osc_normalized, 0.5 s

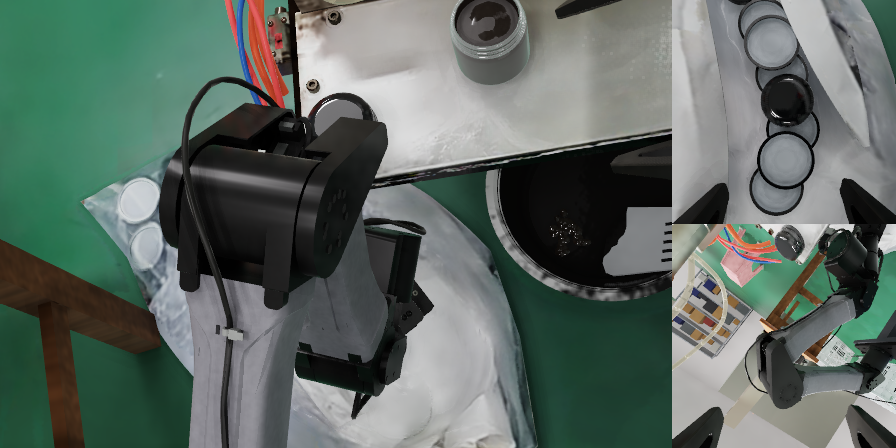R 230 -94 540, 26 86 -44, -80 -6 -59, 89. L 280 146 85, 42 16 -89, 37 -93 1, 81. Camera 18 -5 1013, 36 15 -92, -24 -94 -25

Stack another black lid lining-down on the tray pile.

[0.000, 0.003, 0.004, 0.006, -0.006, 0.002, -0.94, 0.005, 0.000, 0.003, 0.000, -0.006, 0.002, -0.77]
